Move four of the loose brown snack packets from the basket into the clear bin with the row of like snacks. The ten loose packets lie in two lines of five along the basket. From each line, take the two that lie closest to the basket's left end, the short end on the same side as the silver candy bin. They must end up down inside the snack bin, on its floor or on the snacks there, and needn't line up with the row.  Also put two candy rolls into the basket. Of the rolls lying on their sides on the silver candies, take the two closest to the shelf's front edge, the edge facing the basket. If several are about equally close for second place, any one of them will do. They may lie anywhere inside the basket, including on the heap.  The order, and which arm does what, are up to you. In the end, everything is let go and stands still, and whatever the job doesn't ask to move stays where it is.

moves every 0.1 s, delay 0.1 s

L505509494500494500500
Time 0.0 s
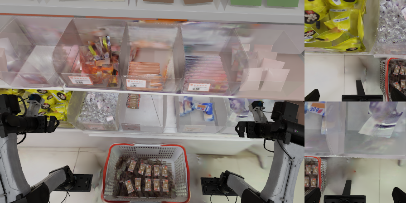C556 R610666325500590543600499501095 L387661329502589546600497500095

L510518488501488499500
L523532476500485498489
L530538469500483497489
L531536472500484497482
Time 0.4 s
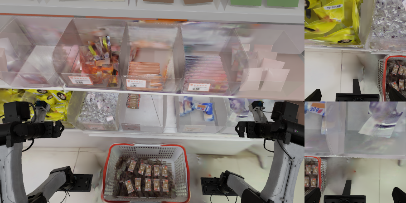C556 R610666325500590543600499501095 L394668324501589546600496504087

L526533477499483497487
L521529484499481497481
L520529487499481496488
L522528487500480494494
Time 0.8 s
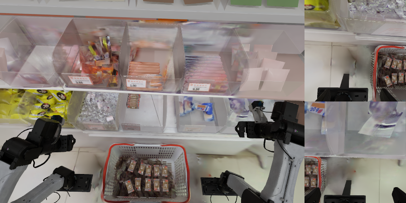C556 R610666325500590543600499501095 L407680314504590543600493504063

L526529487500480493500
L538539481497481491500
L549549476494482490500
L557560474491483491500
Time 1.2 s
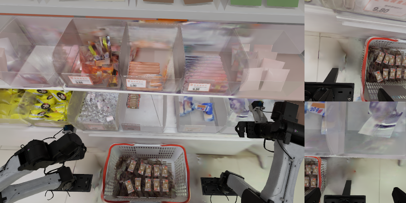C556 R610666325500590543600499501095 L420691306509592538599487508060

L562564476489483491500
L565564480489483490500
L568563480488486489500
L569562480487488489500
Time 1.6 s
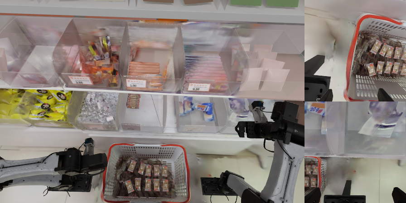C556 R610666325500590543600499501095 L438712298507596527597487519060

L570563479486490489500
L568564480486490489500
L566566479486491490500
L557572479487492491500
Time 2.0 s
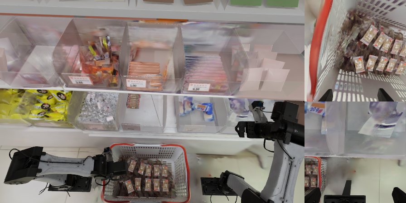C556 R610666325500590543600499501095 L457735292509599514595487529060

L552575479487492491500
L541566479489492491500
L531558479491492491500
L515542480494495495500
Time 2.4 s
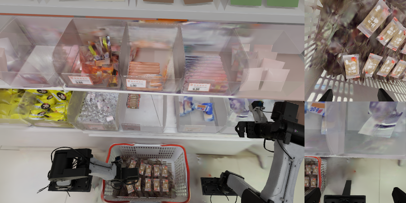C556 R610666325500590543600499501095 L468760285510599503592490537060

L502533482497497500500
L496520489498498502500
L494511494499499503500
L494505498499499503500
